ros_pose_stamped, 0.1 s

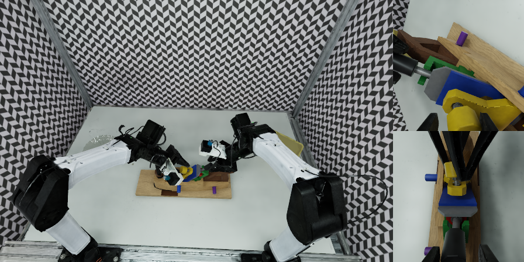R 288 -97 160, -1 66 -76, 100 4 2, 38. L 284 7 136, 2 -74 -67, -46 59 -66, 41. Camera -110 -51 817, 65 2 -76, 4 -100 1
right_pose: {position: {x: 0.2877, y: -0.0975, z: 0.1597}, orientation: {x: -0.646, y: -0.679, z: -0.249, w: 0.245}}
right_gripper: {position: 0.0378}
left_pose: {position: {x: 0.2836, y: 0.0068, z: 0.1362}, orientation: {x: 0.221, y: -0.886, z: 0.397, w: 0.089}}
left_gripper: {position: 0.0408}

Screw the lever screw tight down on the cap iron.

right_pose: {position: {x: 0.2886, y: -0.1314, z: 0.1867}, orientation: {x: -0.637, y: -0.681, z: -0.256, w: 0.254}}
right_gripper: {position: 0.0459}
left_pose: {position: {x: 0.2805, y: 0.0089, z: 0.1334}, orientation: {x: 0.275, y: -0.871, z: 0.390, w: 0.116}}
left_gripper: {position: 0.0412}
